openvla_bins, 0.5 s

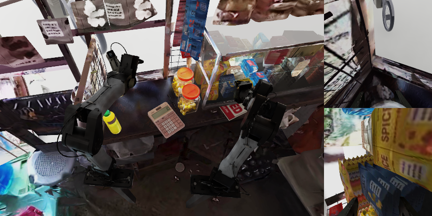R 387 -112 1041, -18 -49 85, 11 85 52, 55. L -213 -159 924, -46 -30 84, 83 -49 29, 41. Camera 919, 1 -51 -86

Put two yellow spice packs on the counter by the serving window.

128 128 128 128 128 128 153 128 138 143 127 128 129 0
